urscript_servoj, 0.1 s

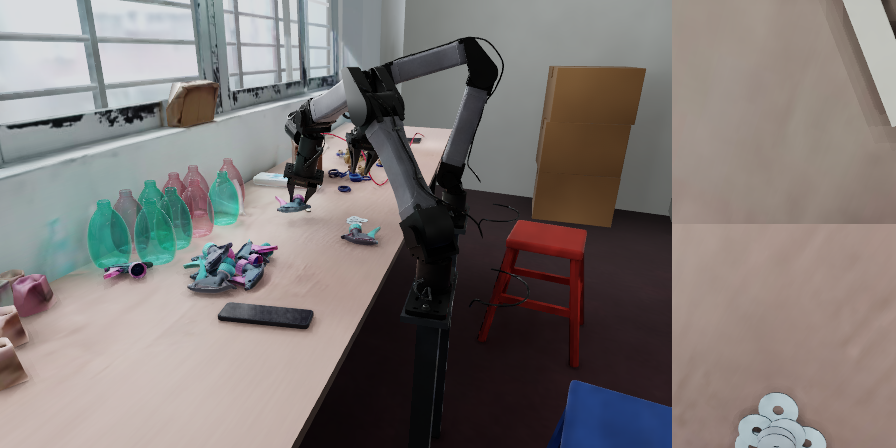R joints 5 76 60 -62 0 65, 255 -200 122, 19 3 -98, -84 -51 -18, 34. L joints -41 130 108 -49 -4 31, 399 -101 48, 29 -15 -95, -92 -32 -23, 31. Camera -70 1050 428, 28 -90 -34, -95 -30 0
servoj([0.0876, 1.3282, 1.0479, -1.0841, -0.0022, 1.1265]) # right
rq_move(162) # right
servoj([-0.7156, 2.2772, 1.8928, -0.8590, -0.0681, 0.5434]) # left
rq_move(169) # left

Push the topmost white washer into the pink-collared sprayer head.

servoj([0.0650, 1.3750, 1.0577, -1.1338, 0.0409, 1.2723]) # right
rq_move(159) # right
servoj([-0.7240, 2.3328, 1.8689, -0.8544, -0.0873, 0.5404]) # left
rq_move(255) # left
